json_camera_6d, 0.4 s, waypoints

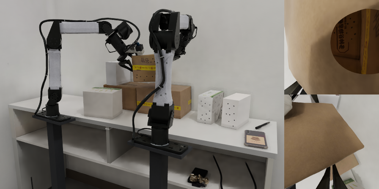R 123 -163 1207, -40 53 75, 74 -30 60, 4. L -39 -158 1289, 59 71 39, -36 66 -66, 76. Camera 370, 0 -98 -20
{"right": {"position": [0.123, -0.163, 1.207], "rotation": [-0.540, -0.795, 0.276, 0.742, -0.295, 0.602], "gripper": 0.004}, "left": {"position": [-0.039, -0.158, 1.289], "rotation": [0.727, -0.244, -0.642, -0.359, 0.662, -0.659], "gripper": 0.076}}

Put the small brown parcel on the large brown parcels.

{"right": {"position": [0.095, -0.161, 1.281], "rotation": [-0.488, -0.840, 0.237, 0.712, -0.227, 0.665], "gripper": 0.004}, "left": {"position": [0.007, -0.174, 1.328], "rotation": [0.546, -0.320, -0.774, -0.446, 0.671, -0.592], "gripper": 0.076}}
